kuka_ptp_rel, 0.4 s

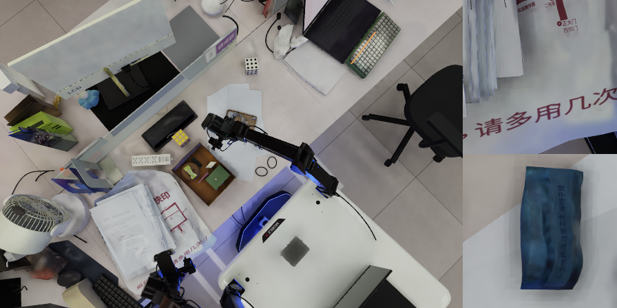R joints 17 131 117 -54 3 7, 515 -147 81, 34 8 -94, 18 -98 -2, 68. L joints 20 76 71 -69 15 43, 270 352 177, 31 -15 -94, -43 -90 0, 87. Camera 307 0 1279, 9 -10 -99, -73 -69 0

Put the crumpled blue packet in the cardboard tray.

R: PTP_REL {A1 -0.26, A2 -0.42, A3 -1.58, A4 2.04, A5 1.33, A6 3.42}
R: GRIP(67.6)
L: GRIP(87.8)
